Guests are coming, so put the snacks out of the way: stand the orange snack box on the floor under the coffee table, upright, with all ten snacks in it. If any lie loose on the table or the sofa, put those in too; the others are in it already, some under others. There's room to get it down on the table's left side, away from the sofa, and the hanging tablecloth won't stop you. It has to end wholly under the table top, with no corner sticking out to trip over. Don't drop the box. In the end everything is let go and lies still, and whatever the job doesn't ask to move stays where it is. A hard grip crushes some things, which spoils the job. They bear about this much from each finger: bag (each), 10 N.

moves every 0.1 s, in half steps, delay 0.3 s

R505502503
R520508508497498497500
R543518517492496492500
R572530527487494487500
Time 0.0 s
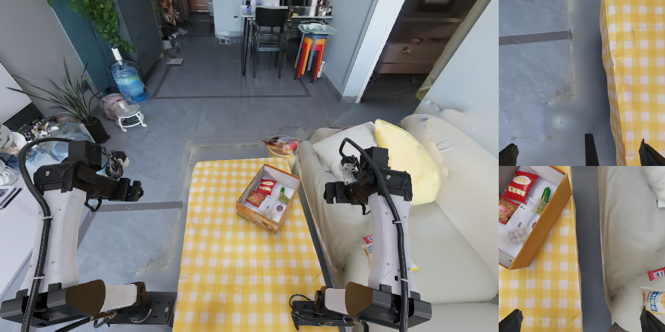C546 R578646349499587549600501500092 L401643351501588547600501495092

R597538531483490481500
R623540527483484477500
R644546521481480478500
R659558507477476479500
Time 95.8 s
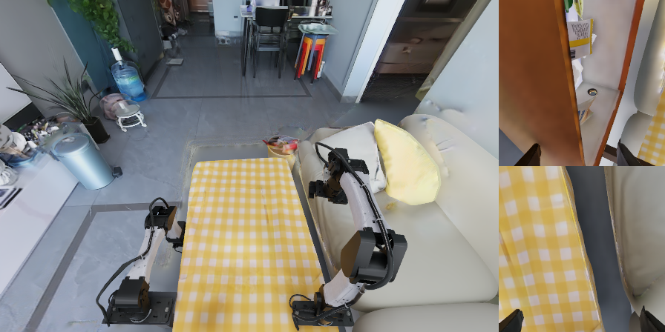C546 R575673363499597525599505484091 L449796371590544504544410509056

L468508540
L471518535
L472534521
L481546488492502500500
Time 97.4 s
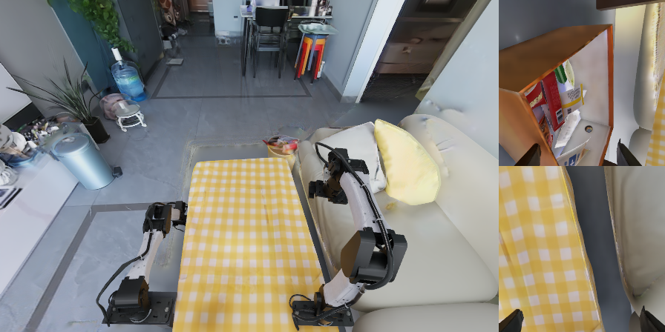C546 R575673363499597525599505484091 L445789401589544512544411496056

L526550435477504499500
L522550434477504499500
L518550436478502501500
L518550436480502501500
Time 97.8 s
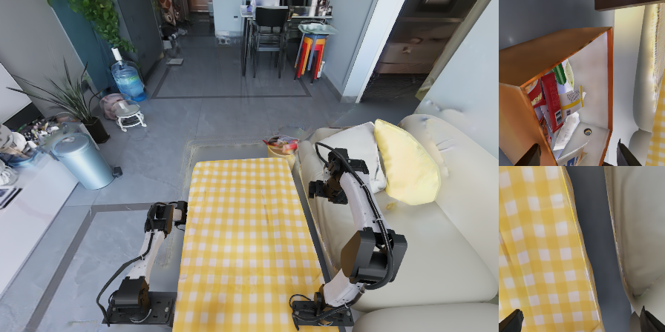C546 R575673363499597525599505484091 L447790401589543512544410497056

L518550436480504501500
L514544445482502500500
L505534460487502499500
L500522473492500500500
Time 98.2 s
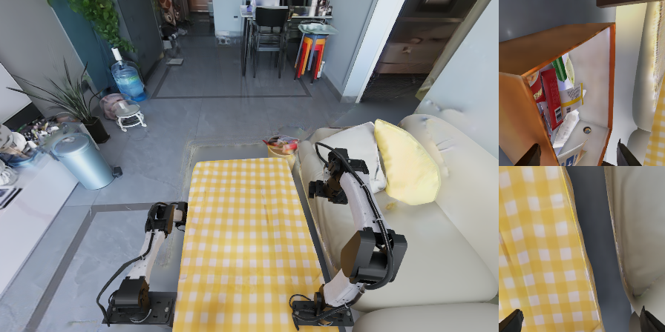C546 R575673363499597525599505484091 L448791398589544509544410499056

L494508493
L492496508
L492494512
L492494512
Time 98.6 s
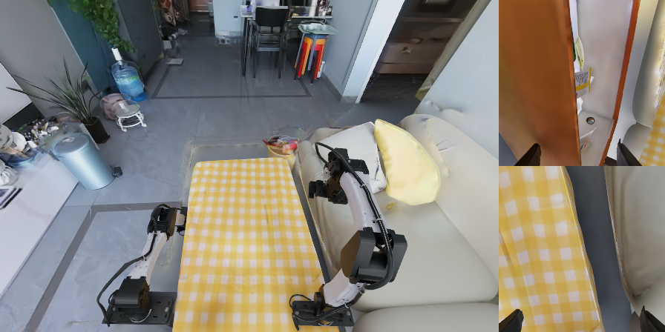C546 R575673363499597525599505484091 L450796392589544505544410505056

L494494512
L498494509
L498494509
L497494507
L497494507
L497494507
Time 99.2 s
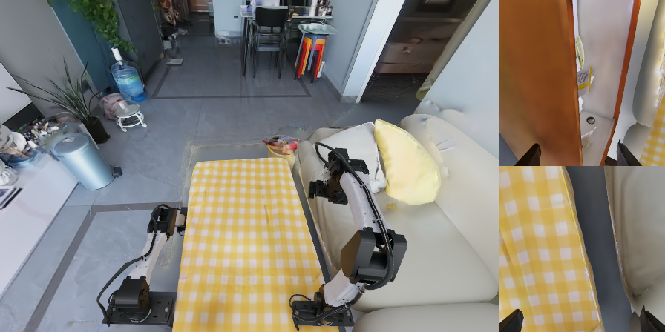C546 R575673363499597525599505484091 L450796392589544505544410505056

L497494507
L497494507
L497494507
L497494507
L499494506
L499496506
L499496506
L499496506
L499496504
L501496504
L500496502
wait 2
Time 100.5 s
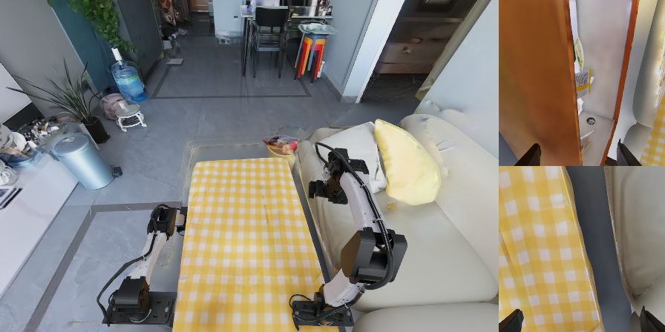C546 R575673363499597525599505484091 L450796392590544506544410504056

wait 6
L480490492
L457484483
L437478475
L428478471
L429480467506502501500
L431480466509504502500
L432478470510506508500
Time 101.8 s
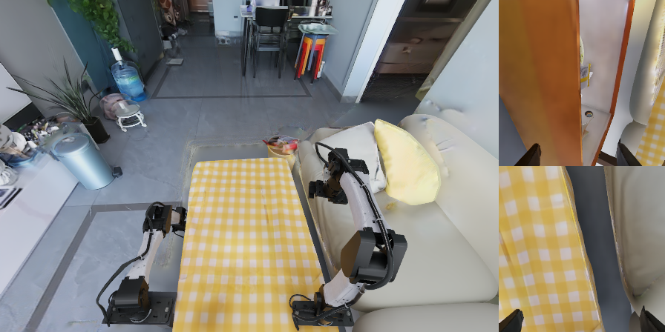C546 R575673363499597525599505484091 L441792390589544506544410508056

L431476475509506512500
L430474479509506523512
L426474482507508531512
L426474482501508539514
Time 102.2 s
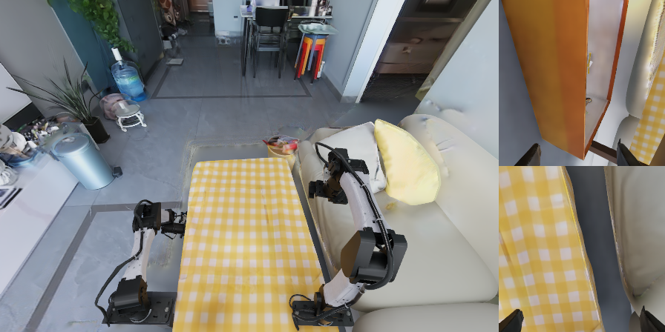C546 R575673363499597525599505484091 L429786386589544506544411509056

L424478482497506542509
L423482478496506544513
L422484475492504545509
L428488471489504543511
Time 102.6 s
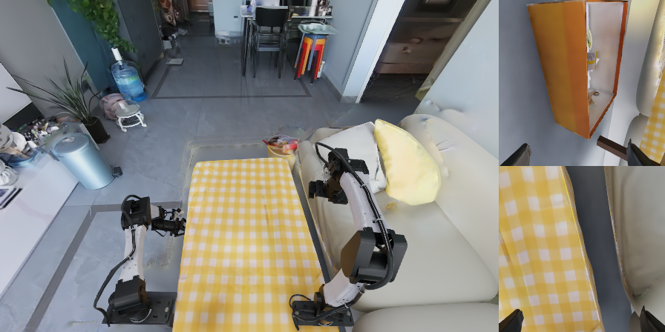C546 R575673363499597525599505484091 L418778386582556508556417505076

L432490472488504540507
L455502475490504529500
L474512477492504518500
L490520476490504510500
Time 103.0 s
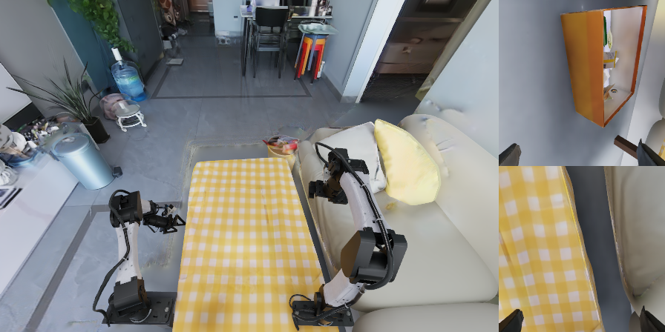C546 R575673363499597525599505484091 L407772385570571507571429505091

L495520477492502508500
L497518478493502506500
L498518480493502506500
L497514486495502503500
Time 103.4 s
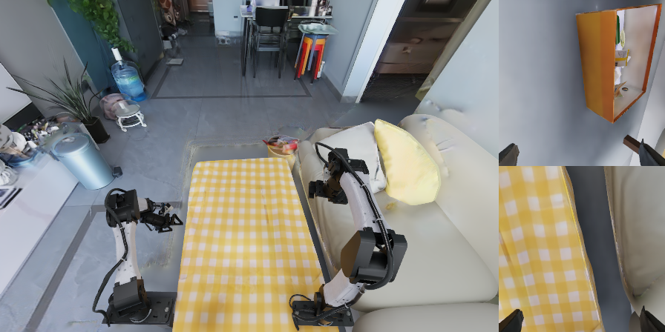C546 R575673363499597525599505484091 L404771385566575506574433505091

L498510490
L500508492
L501508494
L503506493
